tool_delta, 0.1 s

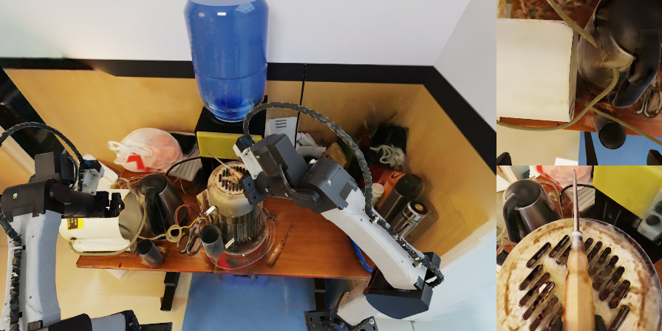R -15 487 386, -53 64 56, 76 7 64, 21. L -409 578 373, -4 88 48, 100 2 4, 93. Camera 879, -1 74 67, 100 1 0

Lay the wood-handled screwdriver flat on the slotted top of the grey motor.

R503492502506502499479 L500500500
